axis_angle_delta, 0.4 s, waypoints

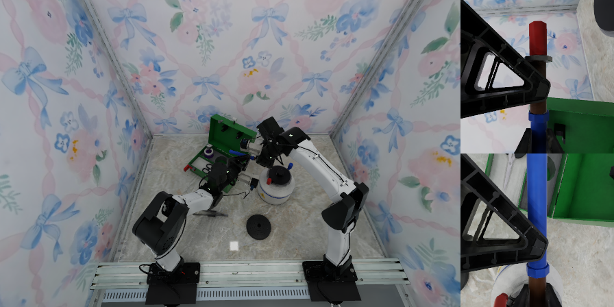R 386 -40 242, 34 25 -91, 91 -34 25, 15. L 397 8 239, 72 -69 -1, 2 4 -100, 14. Camera -94 95 902, 61 -2 -79, -1 -100 1

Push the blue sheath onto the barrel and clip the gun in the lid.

right position: 0.2 0.2 0.1; rotation: 0.32 -0.40 -0.86 1.3; gripper: 1.0
left position: 0.0 -0.5 0.2; rotation: -0.06 0.56 -0.83 1.1; gripper: 0.9
